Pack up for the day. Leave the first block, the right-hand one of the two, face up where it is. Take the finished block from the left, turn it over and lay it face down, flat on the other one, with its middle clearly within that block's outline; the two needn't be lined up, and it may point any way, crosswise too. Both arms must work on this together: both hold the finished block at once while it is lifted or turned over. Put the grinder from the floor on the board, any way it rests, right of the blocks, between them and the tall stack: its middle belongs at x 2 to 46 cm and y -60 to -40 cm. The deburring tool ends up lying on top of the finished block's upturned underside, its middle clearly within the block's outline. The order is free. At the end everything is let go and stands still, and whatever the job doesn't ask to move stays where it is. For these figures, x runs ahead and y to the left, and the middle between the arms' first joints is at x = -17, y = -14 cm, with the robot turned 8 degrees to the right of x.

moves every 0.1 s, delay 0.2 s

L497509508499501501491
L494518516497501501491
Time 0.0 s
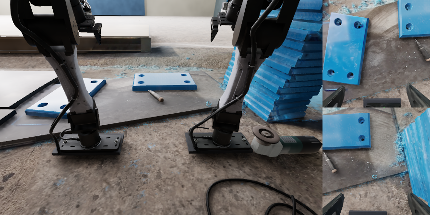C533 R565533427497587549600501504092 L427536423499591541600500503092

L491528524495502502481
L490533526494503503485
L491528522495504503492
L491526521495504503489
L490526524496504504490
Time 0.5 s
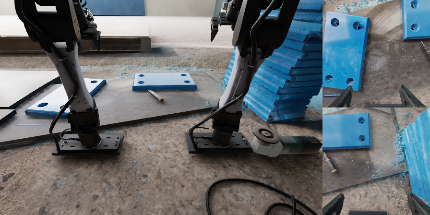C533 R565533427497587549600501504092 L425545431499593536600500503069

L490529524495504504495
L489532524494504504500
L489532525494504504500
L490530525495504504500
L490529525495505504500
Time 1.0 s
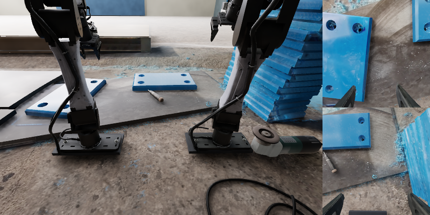C533 R565533427497587549600501504092 L421557441497595530600503499060

L489528527496505504500
L490525529497505504500
L489522532498505505500
L488519534499505505500
L489518534499505505500
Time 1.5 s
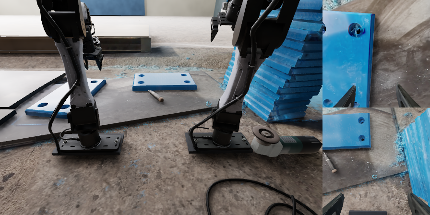C533 R565533427497587549600501504092 L417573450496598520600505495060

L490518533499505505500
L491516531500505504500
L492512529501504504500
L493509525501504503500
L496502520502503503500
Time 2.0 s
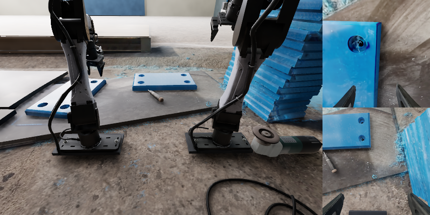C533 R565533427497587549600501504092 L413585460493599514599508491060

L497501518503503503500
L497500518503502502500
L497501518503502502500
L497502517503502502500
L497502515503502502500
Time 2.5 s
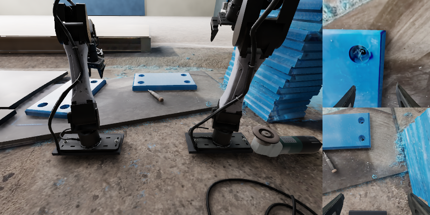C533 R565533427497587549600501504092 L412588464492599513599509490060

L497501516503502502500
L497500516503502502500
L497499515503502502500
L498497513503502502500
L498495512503502501500
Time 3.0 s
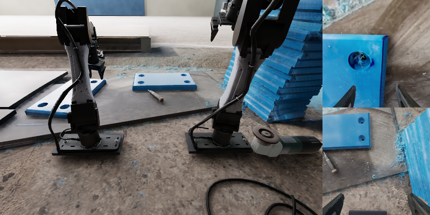C533 R565533427497587549600501504092 L411592466492599513599510490060

L498495512504502501500
L499495511503502501500
L500497507
L500498504
hold
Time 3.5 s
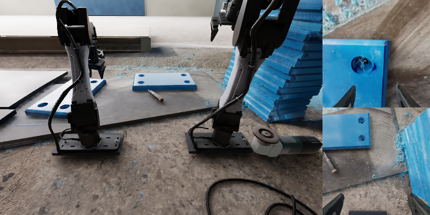C533 R565533427497587549600501504092 L410591469491598515599511489060

hold
hold
L501504503
L502509505
L502513506
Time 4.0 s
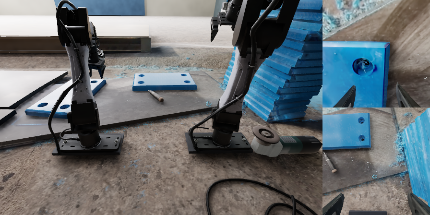C533 R565533427497587549600501504092 L410591470491598516599511488060

L502515507
L501515504
L501515502
L501513499
L501516494
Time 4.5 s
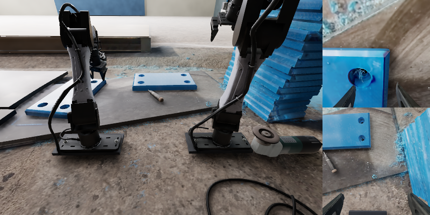C533 R565533427497587549600501504092 L411596473491598517599511487060

L502519491497499499500
L502521490496498499500
L502518490496498499500
L502518490496499499500
L502518491496499499500
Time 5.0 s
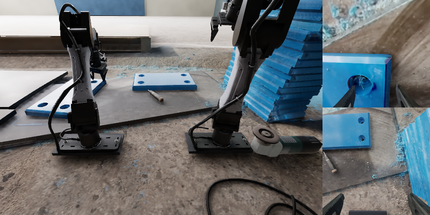C533 R565533427497587549600501504092 L411598474490598519598512488060

L502517490496499499500
L502515490496498499500
L502512490497498499500
L502511491497499499500
L502510490497499499500
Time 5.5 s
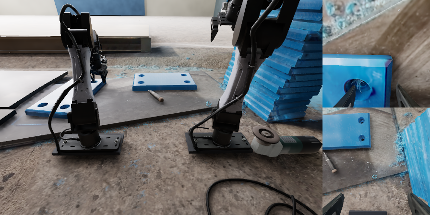C533 R565533427497587549600501504092 L411600474490598519598512487060

L502509491497499499500
L501506493
L501502497
L500501498
hold
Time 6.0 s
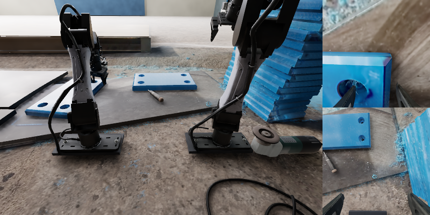C533 R565533427497587549600501504092 L411603472491598516599511487060

hold
hold
L500500499500499500480
L501501499500499500480
L501504499500500500490
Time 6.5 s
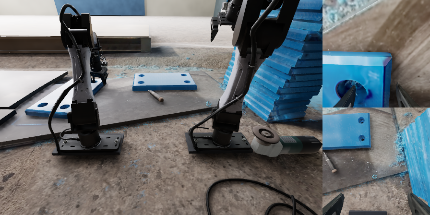C533 R565533427497587549600501504092 L411603472491598516599511488054

L501506498
L501506497
L501507496
L501509496
L501510496
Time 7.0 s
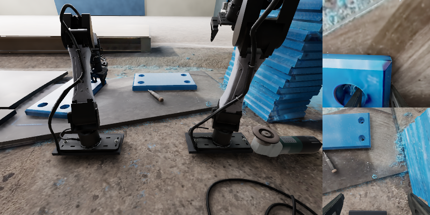C533 R565533427497587549600501504092 L411604473491598518599512488040

L501511496
L501510495
L501509495
L501509495497500500460
L501509496497500500460
